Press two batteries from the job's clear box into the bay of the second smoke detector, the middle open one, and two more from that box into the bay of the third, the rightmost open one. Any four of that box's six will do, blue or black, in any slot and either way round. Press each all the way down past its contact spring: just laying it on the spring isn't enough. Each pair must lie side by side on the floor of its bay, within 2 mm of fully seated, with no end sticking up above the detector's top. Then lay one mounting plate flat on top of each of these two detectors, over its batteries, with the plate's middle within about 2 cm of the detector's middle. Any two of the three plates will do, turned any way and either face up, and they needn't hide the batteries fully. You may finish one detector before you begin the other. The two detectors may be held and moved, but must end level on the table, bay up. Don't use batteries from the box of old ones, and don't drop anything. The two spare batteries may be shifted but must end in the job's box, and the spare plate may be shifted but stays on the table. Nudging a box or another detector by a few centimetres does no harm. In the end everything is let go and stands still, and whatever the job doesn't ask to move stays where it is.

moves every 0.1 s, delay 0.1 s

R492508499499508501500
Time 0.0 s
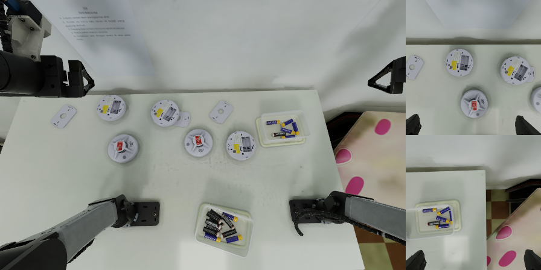C570 R605584311499590543600500501093 L428581308497587549600502502093

R484516498497516503500
R478522497496523504500
R479521496497528504500
R483519496499532503500
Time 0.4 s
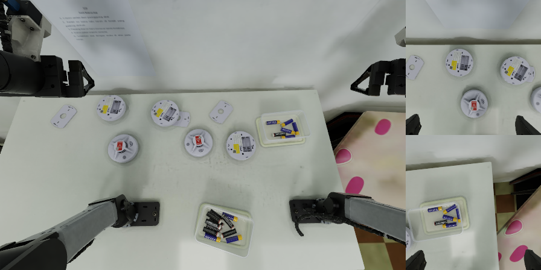C570 R599589311500592539600502494093 L428581308497587549600502502093

R484518495499534503500
R485518495499534503482
R485519496499535503482
R485522496498535503472
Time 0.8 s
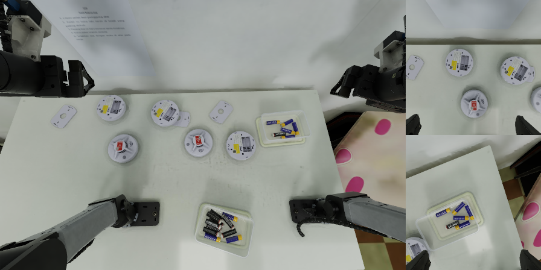C570 R590597310507594533594505466081 L428581308497587549600502502093

R484525497496535502482
R484526497496535502473
R484526496496534502482
R485526494496534502472
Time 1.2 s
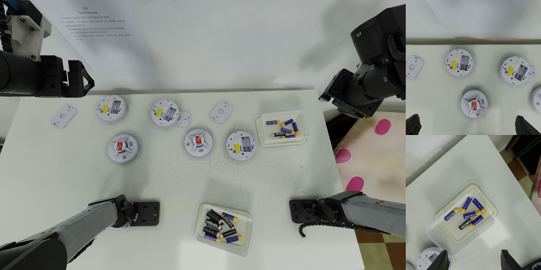C570 R582604309512596526580506441046 L428581308497587549600502502093

R484525494496534501481
R484525494496533501490
R483525494496533501500
R484525493495533501500
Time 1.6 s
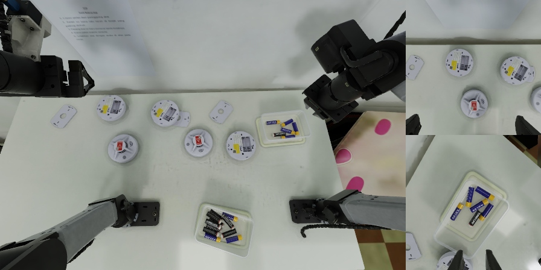C570 R574612309514597517560506420022 L428581308497587549600502502093

R482526492495532501500
R481528491494532502500
R481527490494530503500
R487520491495524502500
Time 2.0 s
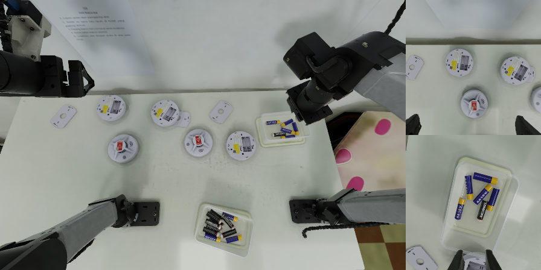C570 R567620309515598510535504406022 L428581308497587549600502502093

R493520491496517500500
R498519492497512499500
R500520491496509499500
R501519492496507499500
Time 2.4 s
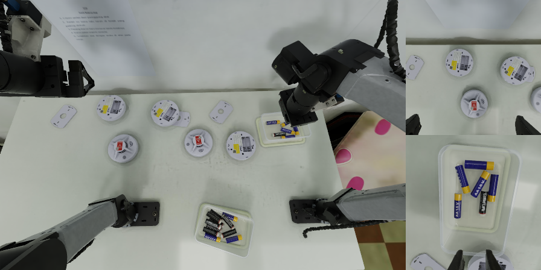C570 R564626308514599506519503402022 L428581308497587549600502502093

R501516493496506499500
R501514493496505498500
R502513493496504498500
R502513493496504498500
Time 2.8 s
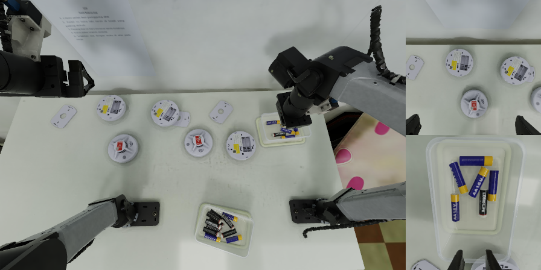C570 R563629308512599505514503401022 L428581308497587549600502502093

R503513492496504498500
R503511492496503497500
R504508491496502497500
R504506491496501497500
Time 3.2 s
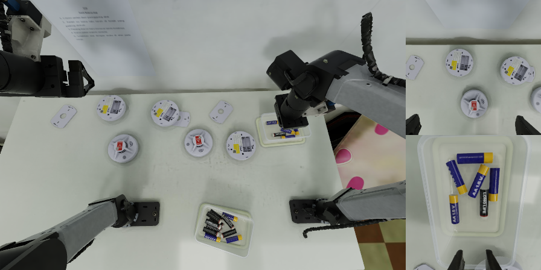C570 R563632308512599504511503401022 L428581308497587549600502502093

R504505491496501497500
R504504491495501497500
R505504491495500497500
R505503491495500497500
